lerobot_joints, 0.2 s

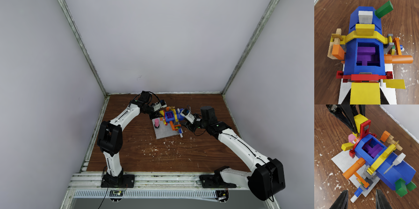R joints 21 70 53 -23 -23 -27, 308 -112 205, 50 62 -60, 83 -55 11, 41. L joints -22 108 90 -41 36 42, 389 36 173, 15 -71 -69, -97 -23 3, 28. Camera -130 49 910, 64 2 -77, 0 -100 -2
{"right_j1.pos": 21.0, "right_j2.pos": 70.4, "right_j3.pos": 53.4, "right_j4.pos": -22.9, "right_j5.pos": -23.1, "right_j6.pos": -27.0, "right_grip.pos": 43, "left_j1.pos": -22.3, "left_j2.pos": 108.2, "left_j3.pos": 90.1, "left_j4.pos": -41.1, "left_j5.pos": 36.3, "left_j6.pos": 42.3, "left_grip.pos": 30}

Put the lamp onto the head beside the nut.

{"right_j1.pos": 21.0, "right_j2.pos": 70.4, "right_j3.pos": 53.4, "right_j4.pos": -22.9, "right_j5.pos": -23.1, "right_j6.pos": -27.0, "right_grip.pos": 43, "left_j1.pos": -22.2, "left_j2.pos": 108.3, "left_j3.pos": 90.6, "left_j4.pos": -41.3, "left_j5.pos": 35.7, "left_j6.pos": 42.3, "left_grip.pos": 16}
